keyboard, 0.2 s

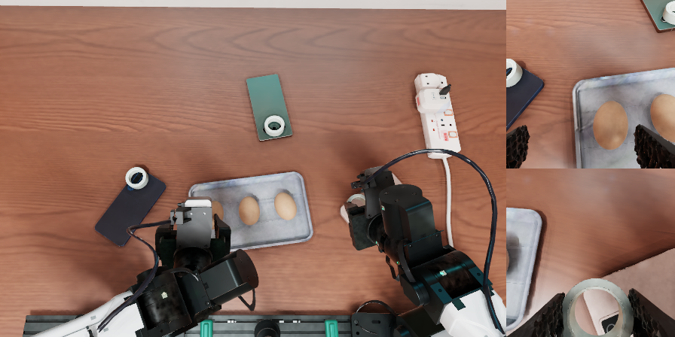R 207 694 164, -18 78 60, 96 -1 29, 43. L -100 674 130, -7 63 77, 100 8 3, 72. Camera 785, 1 95 32, 100 -1 0

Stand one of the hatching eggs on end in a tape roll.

R> d7 f1 s11 x5 L> d6 f5 s2
